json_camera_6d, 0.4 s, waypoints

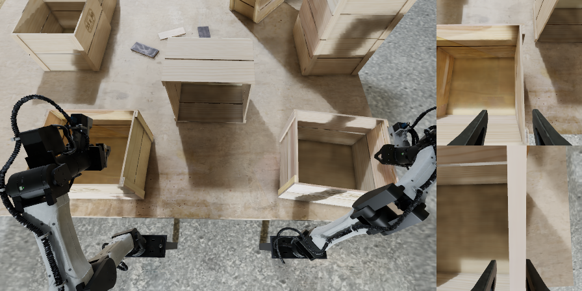R 607 42 822, 0 9 100, 99 14 -1, 31. L -352 12 654, 1 -26 97, 100 1 -1, 49. Camera 952, 0 -41 -91
{"right": {"position": [0.607, 0.042, 0.822], "rotation": [0.144, -0.985, 0.091, 0.990, 0.143, -0.011], "gripper": 0.031}, "left": {"position": [-0.352, 0.012, 0.654], "rotation": [0.004, -0.967, -0.256, 1.000, 0.007, -0.007], "gripper": 0.049}}

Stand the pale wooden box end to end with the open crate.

{"right": {"position": [0.612, 0.037, 0.820], "rotation": [0.132, -0.989, 0.060, 0.991, 0.130, -0.038], "gripper": 0.030}, "left": {"position": [-0.352, 0.012, 0.654], "rotation": [0.013, -0.966, -0.259, 1.000, 0.014, -0.002], "gripper": 0.049}}
